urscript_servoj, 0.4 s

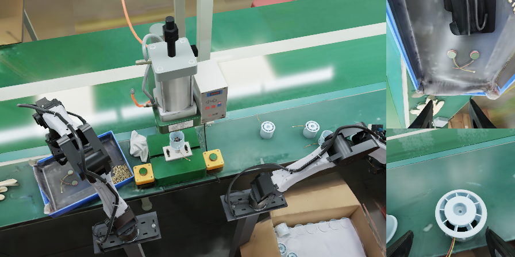R joints -91 142 99 -37 -62 -69, 141 -709 28, 89 -11 -45, -18 -97 -13, 89. L joints 25 104 83 -68 -14 98, 291 413 122, -8 23 -97, -95 -31 1, 42. Camera -453 118 1215, 56 -14 -82, -25 -97 0
servoj([-1.5855, 2.4778, 1.7361, -0.6502, -1.0900, -1.2077]) # right
rq_move(7) # right
servoj([0.4423, 1.8170, 1.4569, -1.1915, -0.2370, 1.7089]) # left
rq_move(139) # left

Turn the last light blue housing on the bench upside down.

servoj([-1.6615, 2.2955, 1.7035, -1.0151, -1.1155, -1.6002]) # right
rq_move(6) # right
